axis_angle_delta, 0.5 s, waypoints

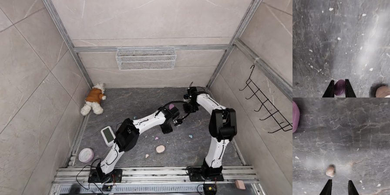R 414 -277 67, 13 2 -99, 13 -99 0, 25. L 267 -90 60, 3 -14 -99, -97 -25 0, 16. Camera -92 46 875, 63 0 -77, -1 -100 -1

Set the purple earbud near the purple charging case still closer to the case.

right position: 8.2 -16.3 1.4; rotation: -0.14 -0.45 0.88 26.8; gripper: 6.0
left position: 12.3 3.2 0.8; rotation: -0.24 -0.13 0.96 31.3; gripper: 0.1
